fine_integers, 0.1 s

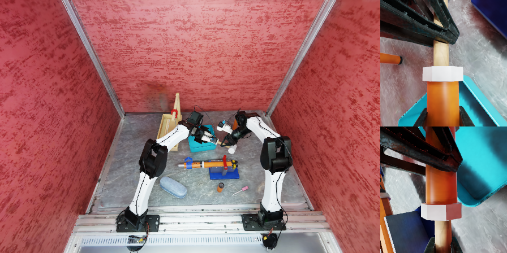R 390 -149 109, -11 64 -76, 76 -44 -48, 15. L 430 -74 110, 12 -69 -71, -72 43 -54, 28. Camera -116 51 888, 64 0 -77, -1 -100 0
39019,-14908,10898,-22045,-10798,-2494,1478,43015,-7376,10996,11516,-24883,10818,2833

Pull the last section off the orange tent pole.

39495,-14227,11161,-21938,-10794,-2694,0,42381,-8026,10962,11166,-24693,10793,0
